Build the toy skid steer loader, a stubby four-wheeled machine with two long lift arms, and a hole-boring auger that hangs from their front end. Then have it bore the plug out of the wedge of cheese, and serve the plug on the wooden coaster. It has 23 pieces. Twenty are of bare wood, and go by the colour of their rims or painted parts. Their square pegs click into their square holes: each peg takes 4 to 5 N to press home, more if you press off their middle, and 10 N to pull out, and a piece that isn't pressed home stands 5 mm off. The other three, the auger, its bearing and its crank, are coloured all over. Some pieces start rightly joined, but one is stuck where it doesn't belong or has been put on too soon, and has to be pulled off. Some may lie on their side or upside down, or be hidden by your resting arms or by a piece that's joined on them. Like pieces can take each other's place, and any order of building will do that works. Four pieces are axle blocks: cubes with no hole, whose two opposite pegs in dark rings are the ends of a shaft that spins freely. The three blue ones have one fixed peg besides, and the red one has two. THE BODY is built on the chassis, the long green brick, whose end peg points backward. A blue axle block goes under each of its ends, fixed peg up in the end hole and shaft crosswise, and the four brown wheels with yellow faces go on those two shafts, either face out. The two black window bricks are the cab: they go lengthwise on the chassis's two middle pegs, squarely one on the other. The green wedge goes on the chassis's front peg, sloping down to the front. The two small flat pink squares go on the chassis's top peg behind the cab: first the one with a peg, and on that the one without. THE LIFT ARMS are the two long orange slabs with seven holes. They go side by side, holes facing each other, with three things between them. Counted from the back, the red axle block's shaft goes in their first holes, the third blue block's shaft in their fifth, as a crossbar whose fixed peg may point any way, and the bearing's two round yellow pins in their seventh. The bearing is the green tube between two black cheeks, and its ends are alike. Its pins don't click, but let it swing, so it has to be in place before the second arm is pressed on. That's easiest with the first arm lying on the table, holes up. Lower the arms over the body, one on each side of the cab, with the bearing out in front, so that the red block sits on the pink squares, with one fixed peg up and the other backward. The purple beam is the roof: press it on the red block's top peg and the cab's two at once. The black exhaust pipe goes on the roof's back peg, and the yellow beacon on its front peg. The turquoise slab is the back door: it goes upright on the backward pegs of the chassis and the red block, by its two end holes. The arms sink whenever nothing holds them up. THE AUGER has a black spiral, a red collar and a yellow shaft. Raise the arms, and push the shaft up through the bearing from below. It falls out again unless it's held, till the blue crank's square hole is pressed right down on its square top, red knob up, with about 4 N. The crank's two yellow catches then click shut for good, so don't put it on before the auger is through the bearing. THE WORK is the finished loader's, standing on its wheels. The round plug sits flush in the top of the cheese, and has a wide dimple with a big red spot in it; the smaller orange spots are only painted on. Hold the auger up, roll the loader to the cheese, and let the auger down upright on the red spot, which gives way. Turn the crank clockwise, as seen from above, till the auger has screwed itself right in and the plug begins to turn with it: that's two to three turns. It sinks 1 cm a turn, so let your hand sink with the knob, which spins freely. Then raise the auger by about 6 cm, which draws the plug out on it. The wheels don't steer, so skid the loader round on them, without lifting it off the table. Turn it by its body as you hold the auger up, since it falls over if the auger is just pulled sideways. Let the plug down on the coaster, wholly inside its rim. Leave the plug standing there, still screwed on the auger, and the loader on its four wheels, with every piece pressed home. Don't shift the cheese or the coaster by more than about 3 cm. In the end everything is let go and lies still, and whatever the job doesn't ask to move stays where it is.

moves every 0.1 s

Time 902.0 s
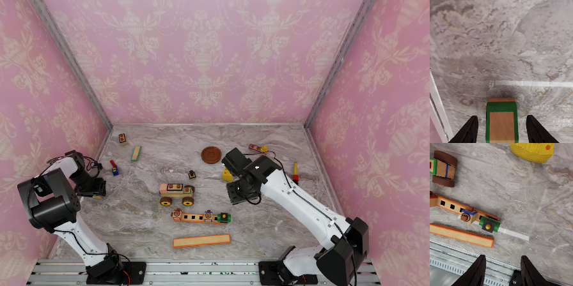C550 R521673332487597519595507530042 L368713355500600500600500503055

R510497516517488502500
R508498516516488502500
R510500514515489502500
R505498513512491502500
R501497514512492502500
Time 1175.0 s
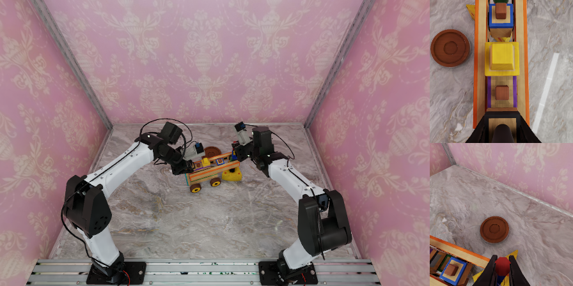C550 R520669392450551570582500558014 L476679367547587515531500405031

R498500499 L496504497
L496504497499501501490
L496504497499501501504
R504501498 L496505497
R508501497499501500490 L496505497
R510501494 L496505497
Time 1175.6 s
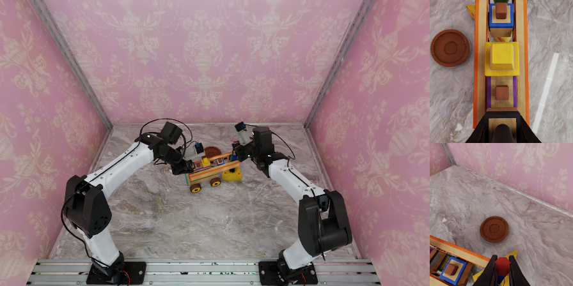C550 R521668391450550571582500557014 L476679367547587515531500405031

R512502493499501500490 L496505497
R512503491 L496505497
R510503490499501500490 L496505497
R507503489 L496505497499501502490
R506503488 L496505497
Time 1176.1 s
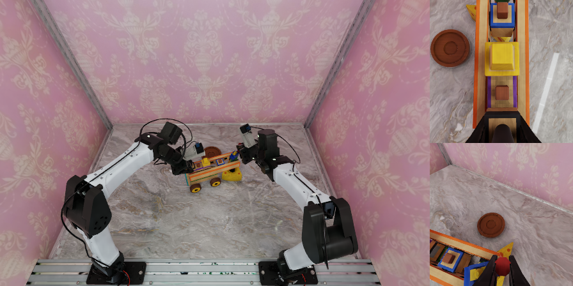C550 R525668388453550572584500555014 L476679367548587515530500405031

R504504487 L496504497499501501504
R502504486 L496505497
R499504486 L496505497
R497505486499497500490 L496505497
R496505486499496500490 L496505497
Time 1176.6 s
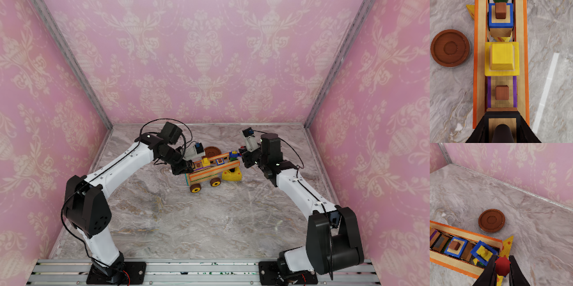C550 R527669384453550573584500554014 L476679367548587515530500405031

R495504487499496500490 L496505497
R493503487500495500490 L496505497
R491503488500495500490 L496505497
R489504488500494500490 L496505497
R487503489500494500490 L496505497
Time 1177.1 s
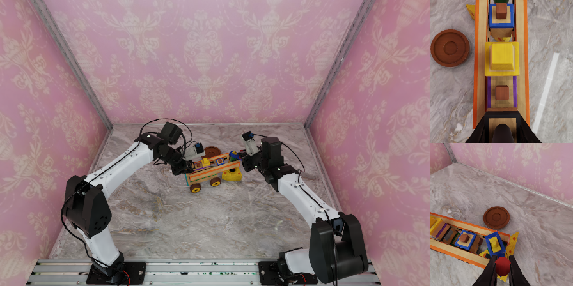C550 R526669380452550571583500556014 L476679367548587515530500405031

R486503491500494500490 L496505497
R485503492500494499490 L496504497
R487503494500495500490 L496505497
R487503495500495500490 L496505497
R488502496500495500490 L496505497
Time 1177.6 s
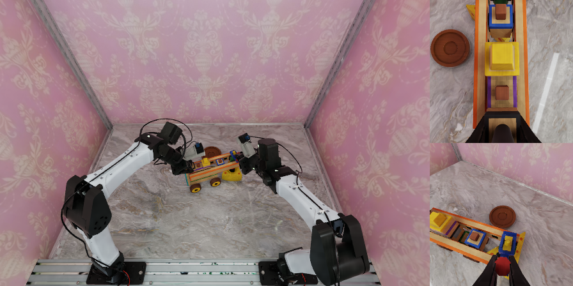C550 R522669377449551569581501559014 L476679367548587515530500405031

R487502497500495500490 L496504497
R490501498501495500490 L496504497
R492501499501496500490 L496505497
R493501499501497500490 L496505497
R493501500501497500490 L496505497
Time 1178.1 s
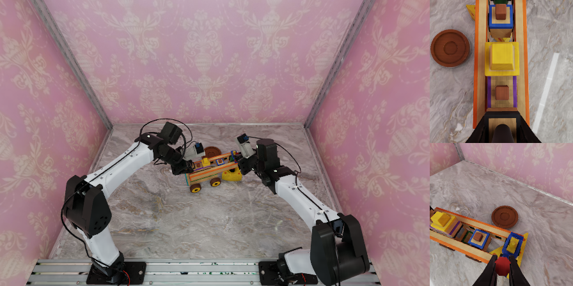C550 R521669377448551568580501560014 L476679367548587515530500405031

R493501499500497500490 L496505497
R494501500501497500490 L496505497
R495501500 L496505497
R496501501 L496505497
R496501501 L496505497
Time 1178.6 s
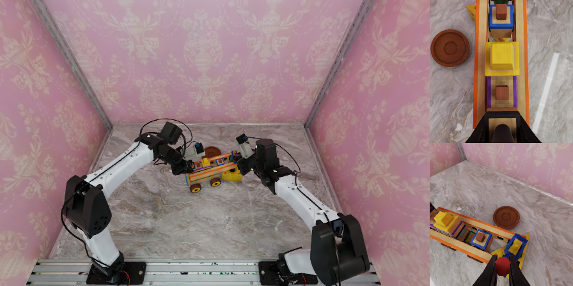C550 R520669376447551568579501562014 L476679367548587515530500405031

R497501501 L496505497
R498502501 L496505497
R499502502 L496504497
R500502502 L496505497
L496505497
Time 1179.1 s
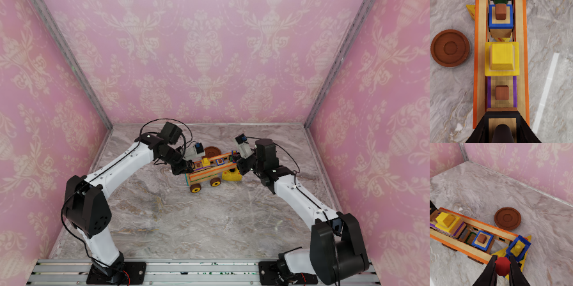C550 R519669377445550567578501563014 L476679367548587515530500405031

L496505497
L496505497
L496505497
L496505497
L496505497
L496505497
R497501500499499499490 L496505497
R493501501 L496505497
R490500502500498499490 L496505497
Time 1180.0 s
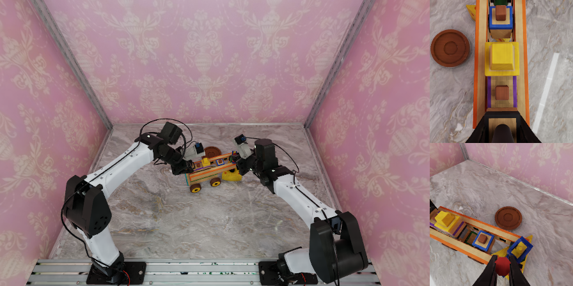C550 R519670377445551567578501563014 L476679367548587515530500405031

R488498503 L496505497
R488498505500498500490 L496505497
R488498507 L496505497
R489497508 L496505497
R490498509498499499490 L496505497
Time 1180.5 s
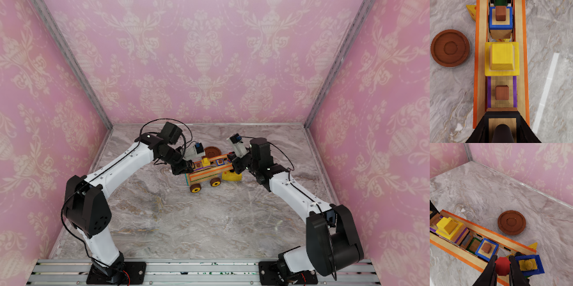C550 R514671379443549566575500566014 L476679367548587515530500405031

R492498510 L496505497
R492498511 L496505497
R494498510 L496505496
R496498511499501500490 L496505497
R498498511499502500490 L495505497
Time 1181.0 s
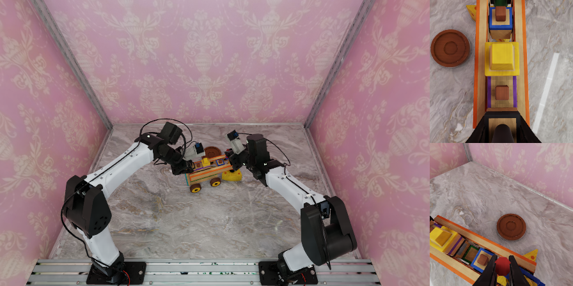C550 R512671383443550565575500566014 L476679367548587515530500405031

R499498512 L496505497
R501498513498503500490 L496505497
R503498514498503500490 L496505497
R505498514498504500490 L496505497
R507498513498504500490 L496505497
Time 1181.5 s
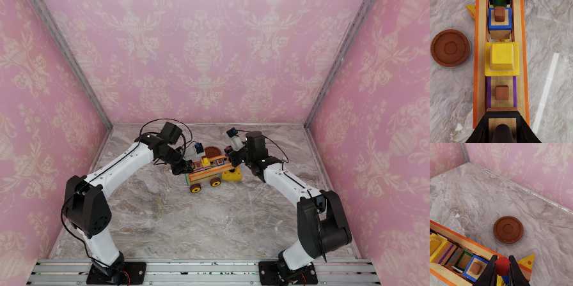C550 R512671387443550566576499565014 L476679367548587515530500405031

R505498510498503500490 L496505497
R506498509498504500490 L496505497
R508498509498504500490 L496505497
R508498509498504500490 L496505497
R511498509498505500490 L496505497
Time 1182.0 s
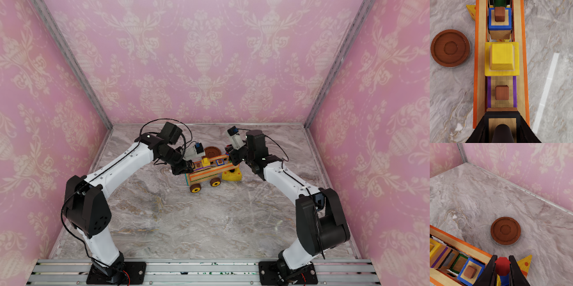C550 R513671389444550566576499565014 L476679367548587515530500405031

R512498509499505500490 L496505497
R512498508499505500490 L496505497
R510498508498505500490 L496505497
R508498506498504500490 L496505497
R507498506498504500490 L496505497
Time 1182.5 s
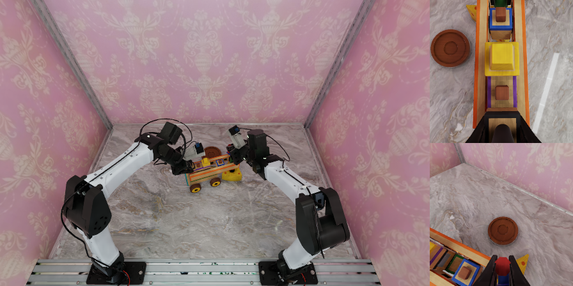C550 R514671390445550567577499563014 L476679367548587515530500405031

R507498505498504500490 L496505497
R507498505498504500490 L496505497
R507498504498503500490 L496505497
R505498503 L496505497
R503498501 L496505497
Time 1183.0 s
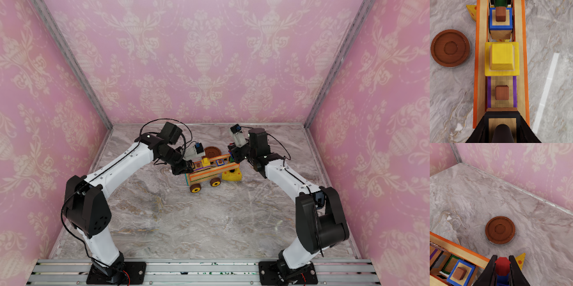C550 R516671391447551568579500561014 L476679367548587515530500405031

L496505497
L496505497
L496505497
L496505497
L496505497
L496505497
L496505497
L496505497
L496505497
L496505497
R504499501501501500490 L496505496
R508499502501502500490 L495505496
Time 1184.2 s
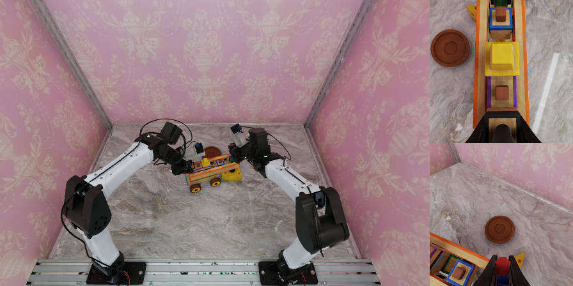C550 R516671391448551568579501561014 L476679367548587515530500405031

R512499501501503500490 L495505496
R514499500501503500490 L495505496
R514500497501503500490 L495505496
R514500494 L496505497
R514500490501503500490 L495505496
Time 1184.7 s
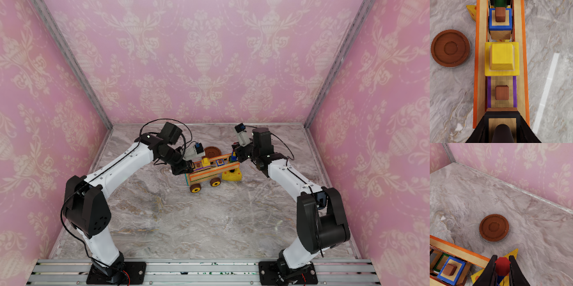C550 R521672392450552570582501558014 L476679367548587515530500405031

R513499488 L495505496
R512499487 L496505496
R510500486 L496505496
R508501484 L495505496
R506501483 L496505496
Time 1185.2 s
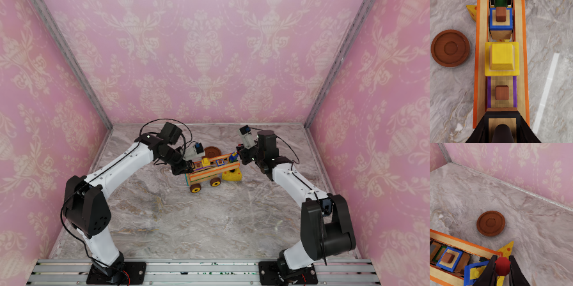C550 R525671389452551571583501555014 L476679367548587515530500405031

R504501482 L496505496
R502501481 L496505496
R499501480 L495505496
R497501480501497500490 L495505497
R494502480501496500490 L496505496
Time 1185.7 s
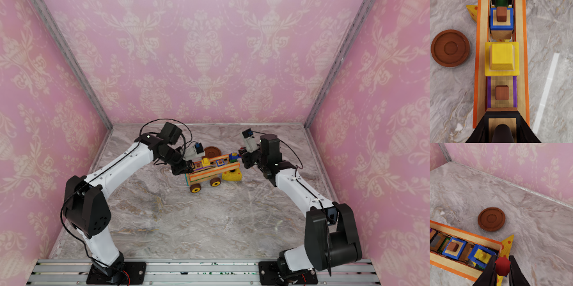C550 R527671384453551572584500554014 L476679367548587515530500405031

R493502481501496500490 L496505496
R494502485501496500490 L496505496
R492502485501495500490 L496505497
R490502485501495500490 L496505497
R489502485501495500490 L496505496
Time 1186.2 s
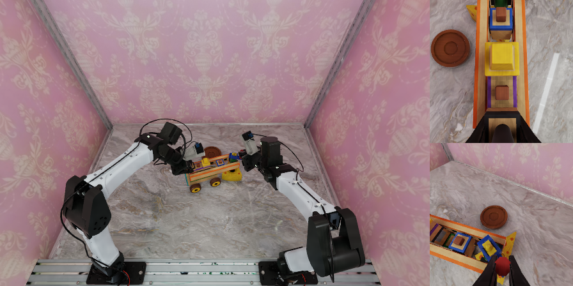C550 R527671382452551571583500555014 L476679367548587515530500405031

R488502485501494500490 L496505496
R487502485501494500490 L496505497
R486502486501494500490 L496505497
R487502487501494500490 L496505496
R489501489501495500490 L496505496
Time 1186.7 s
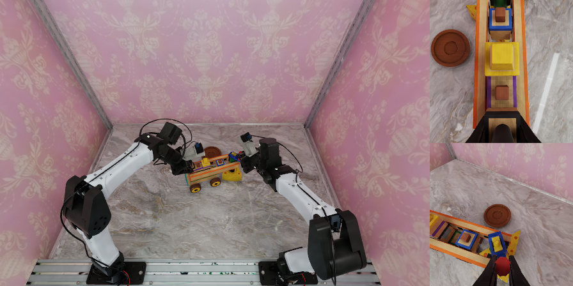C550 R525672380451552570582501557014 L476679367548587515530500405031

R490501490501495501490 L496505497
R491501490501495501490 L496505497
R491501490502495500490 L496505496
R491501490502495500490 L496505496
R491501492502496501490 L496505497
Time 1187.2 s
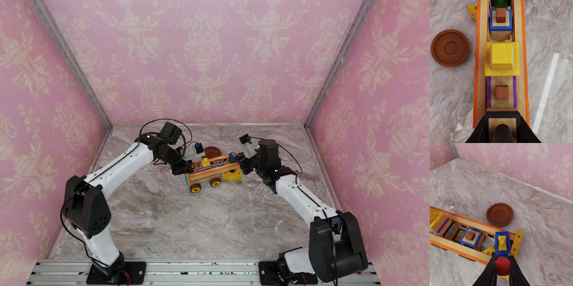C550 R524672378450552569581500558014 L476679367548587515530500405031

R495499496502497501490 L496505497
R498499500 L496505496
L496505496
L496505497
L496505497
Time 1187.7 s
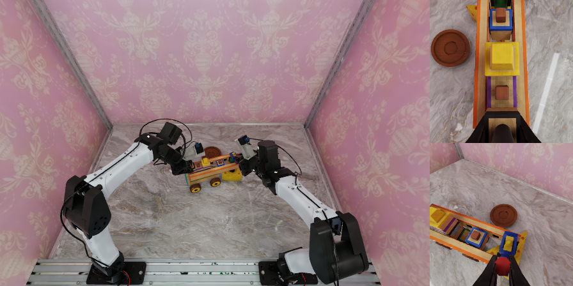C550 R522672377448551568580501561014 L476679367548587515530500405031

R502499501 L496505496
L496505496
L496505496
L496505496
L496505496
R497500499500499500490 L496505496
R493500498 L496505496
R490500498500498500490 L496505496
R487500498500497500490 L496505496
R487501500500497500490 L496505496
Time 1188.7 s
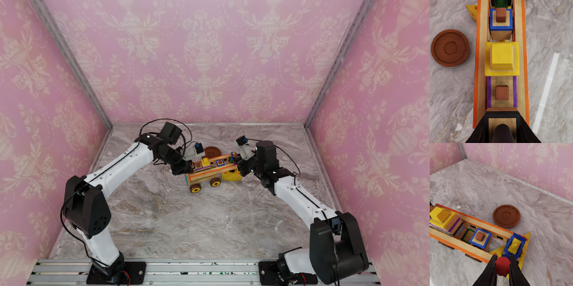C550 R520672376446550567578500562014 L476679367548587515530500405031

R486501502 L496505496
R486501504500497500490 L496505496
R485502507 L496505496
R485502509 L496505496
R485501511499498499490 L496505496
